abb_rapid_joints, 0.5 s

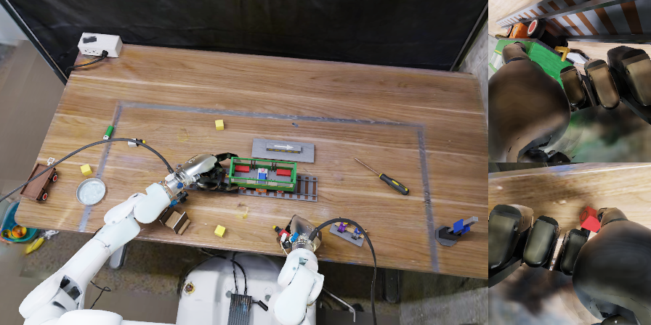R joints -82 -9 -34 -132 -98 -59 47, 347 -86 26, 23 48 -85, -75 64 15, 17, tips 37 -144 241, 38 -171 241, 32 -137 144, 51 -142 133, 63 -144 118. L joints 51 45 35 -84 9 -26 -2, 504 73 60, -1 -83 -56, 100 -1 0, 63, tips -48 130 237, -50 207 237, -17 148 143, 1 156 132, 19 161 122. Camera 32 1 1135, 43 4 -90, 9 -100 0
T_ROB_R: MoveAbsJ [-81.7,-8.7,-34.0,-132.0,-98.0,-58.9,46.9], vmax, fine, tool0;
T_ROB_R: g_MoveTo 17.4;
T_ROB_R: Set_thumb [37.3,-143.6,240.8];
T_ROB_R: Set_index [38.0,-170.7,241.2];
T_ROB_R: Set_middle [31.6,-137.4,143.6];
T_ROB_R: Set_ring [50.9,-141.6,132.6];
T_ROB_R: Set_little [62.6,-143.8,118.4];
T_ROB_L: MoveAbsJ [50.6,44.5,34.7,-83.9,8.9,-26.2,-1.9], vmax, fine, tool0;
T_ROB_L: g_MoveTo 63.5;
T_ROB_L: Set_thumb [-48.2,130.4,237.2];
T_ROB_L: Set_index [-50.5,207.3,237.2];
T_ROB_L: Set_middle [-17.1,148.2,143.1];
T_ROB_L: Set_ring [0.7,155.9,132.1];
T_ROB_L: Set_little [18.7,160.7,122.1];

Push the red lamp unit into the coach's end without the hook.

T_ROB_R: MoveAbsJ [-76.5,-25.0,-13.0,-138.9,-70.3,-40.2,52.7], vmax, fine, tool0;
T_ROB_R: g_MoveTo 0.0;
T_ROB_R: Set_thumb [37.1,-142.8,241.2];
T_ROB_L: g_MoveTo 55.2;
T_ROB_L: Set_thumb [-48.1,130.4,237.2];
